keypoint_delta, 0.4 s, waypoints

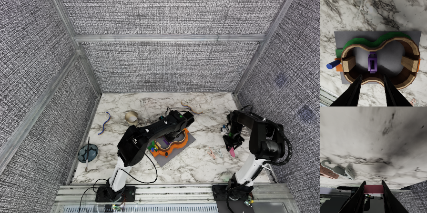R 431 842 361, 5 93 -36, 98 2 18, 31. L 54 781 412, -16 96 21, 79 0 61, 45. Camera 880, 0 77 64, 100 0 0

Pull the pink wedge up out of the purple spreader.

R501519498535500501474498490 L500500500504500503496500497
